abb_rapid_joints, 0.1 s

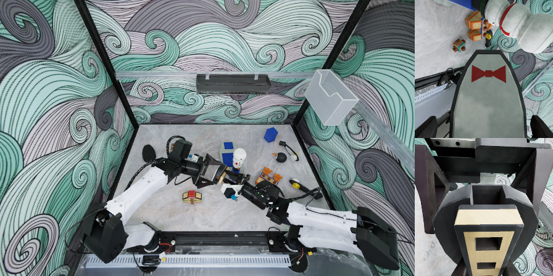R joints 57 62 21 37 8 -52, 215 -13 219, 65 75 -6, 50 -36 79, 31. L joints -30 74 57 -28 51 -83, 217 29 232, -1 -90 -44, 51 -38 77, 94. Camera -138 68 869, 66 -1 -75, 0 -100 0
T_ROB_R: MoveAbsJ [57.4,62.2,21.2,37.1,7.7,-51.6], vmax, fine, tool0;
T_ROB_R: g_MoveTo 30.8;
T_ROB_L: MoveAbsJ [-29.6,73.6,56.7,-28.2,51.5,-83.3], vmax, fine, tool0;
T_ROB_L: g_MoveTo 93.6;

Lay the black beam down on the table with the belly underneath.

T_ROB_R: g_MoveTo 0.0;
T_ROB_L: MoveAbsJ [-26.8,71.1,58.2,-33.1,53.4,-80.3], vmax, fine, tool0;
